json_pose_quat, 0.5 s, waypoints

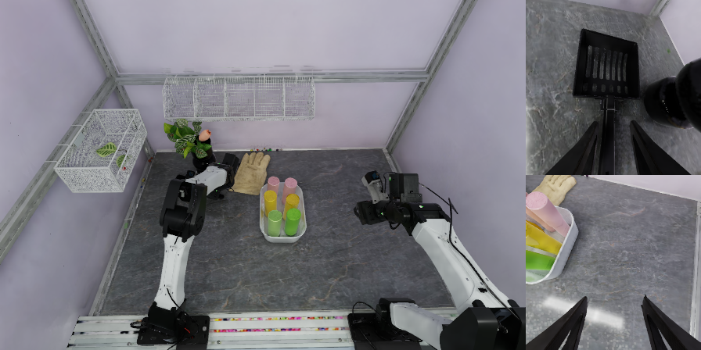R 306 -285 184, 59 14 -80, 26 -97 1, 64. L 501 284 33, 35 60 -72, 94 -24 25, 41. Camera -124 51 872, 64 -1 -77, -1 -100 0
{"right": {"position": [0.306, -0.285, 0.184], "rotation": [0.034, -0.940, -0.124, -0.317], "gripper": 0.064}, "left": {"position": [0.501, 0.284, 0.033], "rotation": [0.124, -0.702, -0.605, -0.354], "gripper": 0.041}}

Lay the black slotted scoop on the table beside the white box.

{"right": {"gripper": 0.065}, "left": {"position": [0.497, 0.287, 0.027], "rotation": [0.132, -0.707, -0.602, -0.346], "gripper": 0.000}}
